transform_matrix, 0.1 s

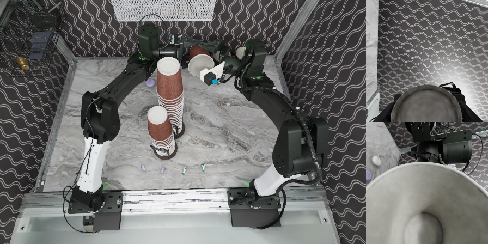R 457 -105 306, 48 87 -10, 22 -1 97, 90. L 497 -97 293, 5 -100 -4, 24 -3 97, 65. Camera -46 -25 830, 43 -1 -90, -2 -100 0
right matrix: -0.847 0.224 0.482 0.457 0.493 -0.007 0.870 -0.105 0.198 0.975 -0.104 0.306; gripper: 0.090
left matrix: 0.970 0.239 0.049 0.497 0.057 -0.027 -0.998 -0.097 -0.237 0.971 -0.039 0.293; gripper: 0.065

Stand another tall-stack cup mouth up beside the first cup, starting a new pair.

left matrix: 0.971 0.234 0.046 0.497 0.054 -0.026 -0.998 -0.096 -0.233 0.972 -0.038 0.296; gripper: 0.063
